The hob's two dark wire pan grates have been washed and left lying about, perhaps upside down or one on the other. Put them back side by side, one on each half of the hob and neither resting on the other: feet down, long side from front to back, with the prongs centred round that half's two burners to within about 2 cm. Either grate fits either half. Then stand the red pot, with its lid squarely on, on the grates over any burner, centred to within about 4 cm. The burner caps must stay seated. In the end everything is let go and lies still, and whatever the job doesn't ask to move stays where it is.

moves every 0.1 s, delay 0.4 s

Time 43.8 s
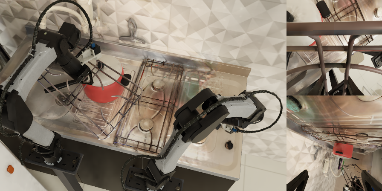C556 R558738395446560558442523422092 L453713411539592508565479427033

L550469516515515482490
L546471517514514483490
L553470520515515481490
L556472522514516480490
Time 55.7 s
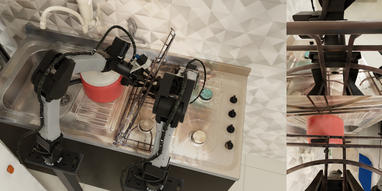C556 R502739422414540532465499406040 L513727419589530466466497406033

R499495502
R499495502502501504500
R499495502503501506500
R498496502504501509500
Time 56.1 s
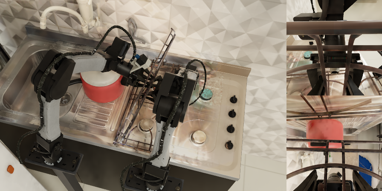C556 R503741421415543531465499406062 L513727419589530466465497406033

R498496502505501511500
R498497501505500511500
R498496501505500511500
R498497501504500508500
R498497500502500505500
R498497500502500503500
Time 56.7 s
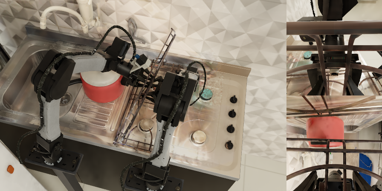C556 R503741422413536533464499407062 L513726418589529466465497406033

R498497500
R499497500
R499498500
R499498500500500501460
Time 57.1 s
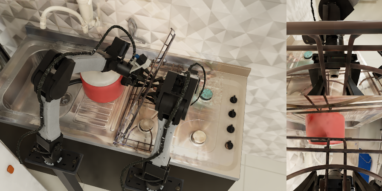C556 R503740422411530534464499407062 L513726419589529466465497406033

R499499500500500501460
R500500500500500500460
R500500500500500500468
R500500500500500500468
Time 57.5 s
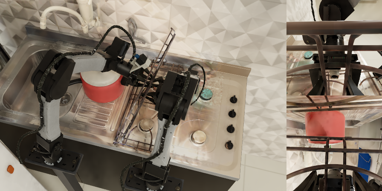C556 R502740422411529534464500407053 L513726419589529466465497406033

R500500500500500500468
hold
hold
hold
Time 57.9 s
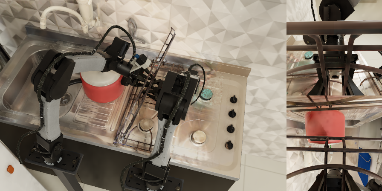C556 R502740422410528534464500407033 L513726419589529466465498406033

hold
L500500500500500500530
L500500500500500500530
L500501500500500500527
R499493502 L499508501499498503500
R499491502 L499508502500498503500
R499491502 L499508502500498503500
R499491502 L499508502500498503500
R499492502 L499507501500498503500
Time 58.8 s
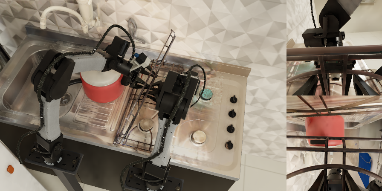C556 R503742421411530534464498407033 L513724418590527464463499407062

R499492502 L499507501500498503500
R499492502 L486503506500498503500
R499492502 L472498510499498503500
R504490501500500498490 L460493514499496504500
R509488499499501495490 L455487514499494504500
R514486498498502492490 L455485509499495504500
R512490498498501491490 L470489501498497503500
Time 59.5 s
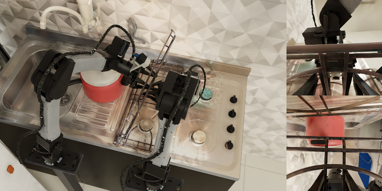C556 R503742421411530534464498407033 L512725419590528466464499407062

R518494496496502488490 L469494500497495504511
R523498494494502485490 L465498500497493505511
R527499491493502482490 L457498503497490507506
R522499492494501485490 L465502501496491506500
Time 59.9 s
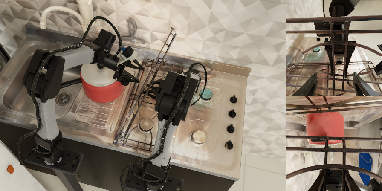C556 R504739421412532534463498407033 L499722426591532474473500404062

R526500491493501481490 L470507498495493507506
R532502488491501478490 L472511496494493507506
R539503487488501474490 L468511497494492507500
R545502486487502471490 L464509498495491507500
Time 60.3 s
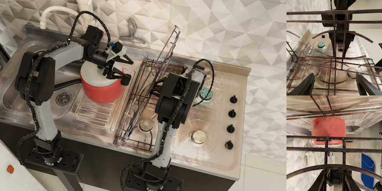C556 R510737421417543535461498408033 L488718430592534483481502402072

R545504486486501470490 L464508499496491507500
R544506485484500470490 L466509497496491507500
R544508484483500470490 L466511496495491507506
R546510484483500470490 L466512495494491507506
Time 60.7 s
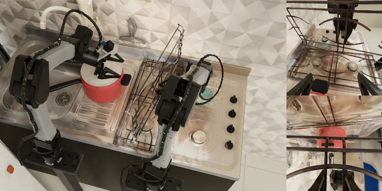C556 R518736419426559533458500409033 L480718431592539491490500401078

R548516484482501470490 L466513496494491506506
R549519483481501469490 L467514495494492506500
R551525483481501469490 L467515495494492506505
R552529483481501468490 L467515495494492506500
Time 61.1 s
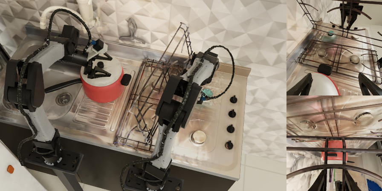C556 R529735418444578527459502409033 L469718433590544501501501400082

R553532483481500467490 L468516494494492506500
R556532485483499466490 L469517494494492506500
R558533487484497465490 L469518493494492506500
R557534488485496464490 L470519494494492506500
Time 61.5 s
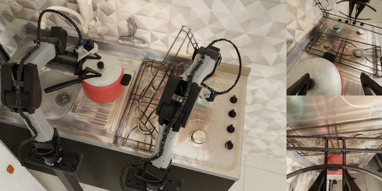C556 R539737415465592518459502409033 L458720435587548511511502401088

R556536487485495463490 L470520494494492505500
R556535488484494463490 L471520494494493505500
R557531491485493463490 L471521494493493505500
R559527495486492462490 L472521495493493505500
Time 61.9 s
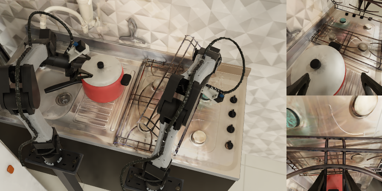C556 R550743412488599507459501409033 L448723437583553519521502402089

R559524497486493462490 L473523494493493504500
R556521498486493463490 L475524494492493504500
R548514498488495468490 L483521493492495502500
R543510497489496470490 L486520494493497502500
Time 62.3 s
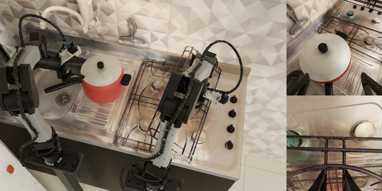C556 R559752410510599497464501407033 L438727438577558527530504405089

R540507496490497472490 L489520493493497501500
R539507496490497472490 L489520493492497501500
R534508494490498476490 L491519493492497500500
R530507493491499479490 L493518494493498500500
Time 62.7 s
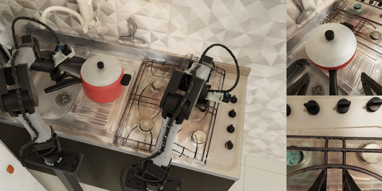C556 R567760410529595492471501404033 L431730439572561532537504407089

R527506493492500481490 L493517494493498499500
R525505493492501481490 L494517494493498499500
R525506493492501482490 L494517493492498499500
R524505492492501482490 L495517493493499499500
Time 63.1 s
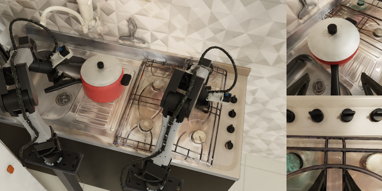C556 R571763411538592491474501403033 L427732439570563534540505408089

R523503491492501483490 L497516493493499499500
R523499491492501483490 L499515492493500498500
R523497491492501483490 L501513492493500498500
R523497491492501483490 L501513492493500498500
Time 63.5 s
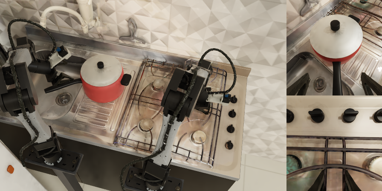C556 R572766411539592491475501403033 L425733440568564535542505409089

R523497491492501483490 L501513492493500498500
R522497491492501484490 L501513492493500498500
R519494490493501485490 L501511493493500498500
R517491491494502487490 L501507494495500498500
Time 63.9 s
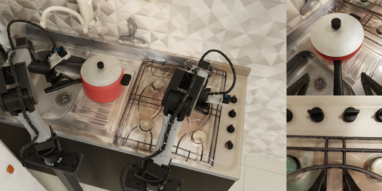C556 R572767411540591491475501403033 L424733440568565535542505409089

R515490492495502488490 L501502496
R514490494496502490490 L501500497
R511491495497501492490
R508493496497501494490
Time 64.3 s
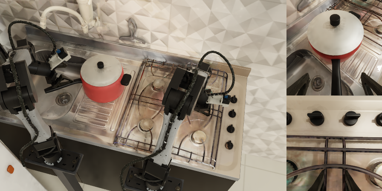C556 R574769411544589489475500403033 L424736439568565533542501409089

R506495497498501496490
R504496498
R502497499
R501498500
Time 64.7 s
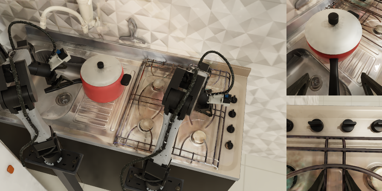C556 R576767409550586486475499403033 L424737438569566531542499409089

hold
R501499502
R501504502
R502508503501499500490
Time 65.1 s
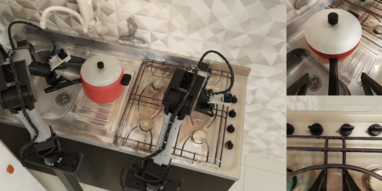C556 R577766409552584484474498403033 L424737438569566531542499409089

R503513503
R503517502
R503520501500498500490
R502520500
R501516498 L503509502501500500493
R500512497 L505520504501500500493
R500508496499500501530 L508530505501500500484
